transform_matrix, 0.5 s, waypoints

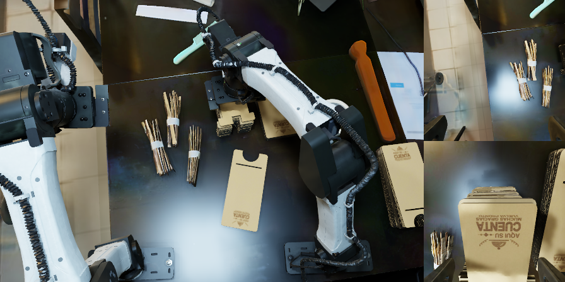R 371 -23 107, 10 3 -99, 17 -99 -1, 83. L 271 272 318, 47 -1 -88, -2 -100 0, 94. Camera -17 43 918, 33 -1 -94, -4 -100 0
right matrix: 0.981 0.166 0.102 0.371 0.164 -0.986 0.028 -0.023 0.105 -0.011 -0.994 0.107; gripper: 0.083
left matrix: 0.881 -0.020 0.473 0.271 -0.016 -1.000 -0.013 0.272 0.473 0.004 -0.881 0.318; gripper: 0.094

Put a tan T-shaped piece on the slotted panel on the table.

right matrix: 0.982 0.166 0.089 0.369 0.165 -0.986 0.020 -0.024 0.091 -0.005 -0.996 0.103
left matrix: 0.881 -0.020 0.473 0.271 -0.015 -1.000 -0.014 0.271 0.474 0.005 -0.881 0.319
